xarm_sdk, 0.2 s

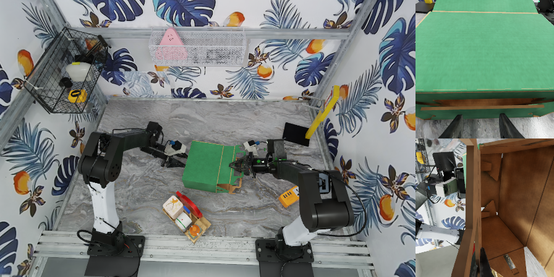R 287 -119 119, 13 94 -31, -5 -30 -95, 3. L 334 80 58, -15 -87 -46, -99 15 2, 41. Camera -116 -43 903, 56 3 -83, 3 -100 -1
right.set_servo_cartesian([286.6, -119.3, 119.0, -108.0, 0.5, -7.8])
right.set_gripper_position(23)
left.set_servo_cartesian([334.0, 79.9, 58.5, 177.7, -62.3, -96.8])
left.set_gripper_position(376)

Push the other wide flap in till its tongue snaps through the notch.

right.set_servo_cartesian([294.4, -121.3, 115.2, -109.0, 1.0, -8.8])
right.set_gripper_position(0)
left.set_servo_cartesian([334.4, 79.8, 58.8, 177.9, -62.3, -97.0])
left.set_gripper_position(371)
